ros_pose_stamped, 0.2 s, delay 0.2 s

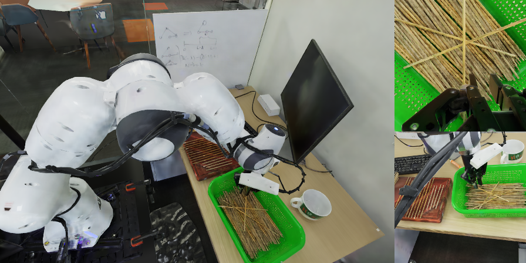R 601 -60 102, -14 -14 -98, -81 58 3, 24. Camera 249 -327 875, 25 62 -74, 95 -31 6
pose: {position: {x: 0.6007, y: -0.0603, z: 0.1017}, orientation: {x: 0.458, y: -0.884, z: 0.030, w: 0.094}}
gripper: {position: 0.0237}

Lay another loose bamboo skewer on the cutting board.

pose: {position: {x: 0.6123, y: -0.0773, z: 0.0906}, orientation: {x: 0.469, y: -0.877, z: 0.048, w: 0.093}}
gripper: {position: 0.0239}
